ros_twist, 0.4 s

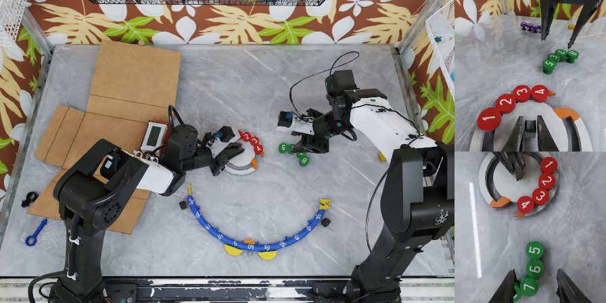R 380 -188 66, 7 49 -87, 99 -12 1, 45. L 373 -39 38, 35 -88 -33, -93 -37 0, 11. Camera -4 -2 854, 41 -1 -91, -1 -100 0

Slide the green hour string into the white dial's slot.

right_twist: {linear: {x: -0.002, y: 0.001, z: 0.000}, angular: {x: -0.01, y: 0.00, z: 0.00}}
right_gripper: {position: 0.046}
left_twist: {linear: {x: 0.001, y: 0.001, z: 0.001}, angular: {x: 0.00, y: 0.00, z: 0.00}}
left_gripper: {position: 0.000}
